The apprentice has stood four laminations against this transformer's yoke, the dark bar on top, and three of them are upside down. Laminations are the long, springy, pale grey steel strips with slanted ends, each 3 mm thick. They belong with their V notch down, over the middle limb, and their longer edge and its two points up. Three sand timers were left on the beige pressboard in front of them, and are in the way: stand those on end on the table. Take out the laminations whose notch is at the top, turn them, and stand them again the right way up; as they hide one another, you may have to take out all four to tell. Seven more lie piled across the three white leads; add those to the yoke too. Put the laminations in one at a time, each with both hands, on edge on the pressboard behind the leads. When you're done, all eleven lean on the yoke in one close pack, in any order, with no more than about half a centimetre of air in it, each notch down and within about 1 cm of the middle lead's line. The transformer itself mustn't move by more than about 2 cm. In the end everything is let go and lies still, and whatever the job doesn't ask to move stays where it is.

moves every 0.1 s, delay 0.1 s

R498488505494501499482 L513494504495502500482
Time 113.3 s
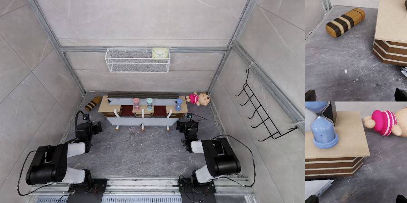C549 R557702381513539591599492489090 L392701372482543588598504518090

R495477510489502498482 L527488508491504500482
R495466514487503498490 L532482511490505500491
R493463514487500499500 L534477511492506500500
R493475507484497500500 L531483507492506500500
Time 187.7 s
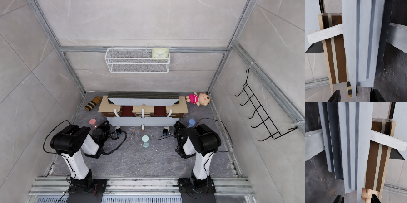C549 R545709381500525597496403525032 L416706378500530595498595470032

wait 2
R500499500500500500495 L500499500500500500495
R500497500499500500495 L500498500499500500495
R500496500499500500490 L500496500499500500490
R500493501500500500490 L500494500500500500490
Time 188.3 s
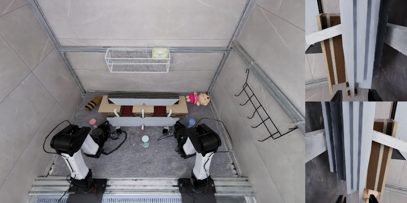C549 R545710381500527596495404527024 L416707378500532595498595468024

R500490501502500500490 L500489501502500500490
R500489501502500500490 L500488501502500500490
R500489501501500500492 L499488501502500500492
R500488501501500500494 L499489501501500500494
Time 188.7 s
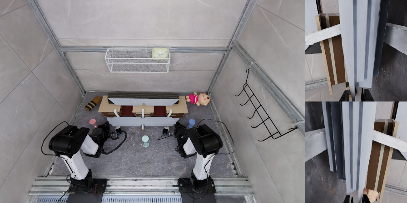C549 R545709381500527596495404527009 L416706378500532595497595468009

R501485499501500499495 L499486499501500501495
R502483497502500497495 L499482497501500502495
R504476493498500495500 L498476492497500503500
R506472489493500494500 L496472489493499504500
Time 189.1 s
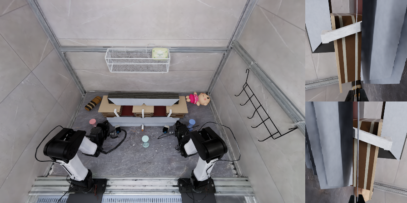C549 R545704381500525597494403525002 L416701378500530595497595470002

R507460491487501495500 L496461492487499503500
R507459495480502496500 L496459496480498502500
R506470501472502498505 L497469502472498501505
R503484502466502499500 L497483503465498500500
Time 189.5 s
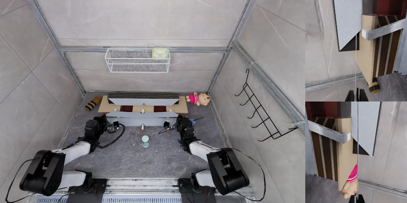C549 R546681383499529596492405529002 L416677380501533594495594467002

R502503508464503500500 L497503509464498499500
R501512514466502501500 L497512514466498499500
R501519511473502501500 L498520510472498499500
R501519515478502502500 L499519514477498499500
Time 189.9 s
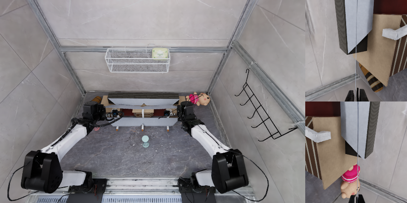C549 R546677391500554584493416554002 L416673390501558581495581442002

R500511521482502502500 L499512520482498499500
R499503529486502502500 L499505527485498499500
R498504527489502502500 L499506527489498498500
R497509521491501503500 L500510521490498498500
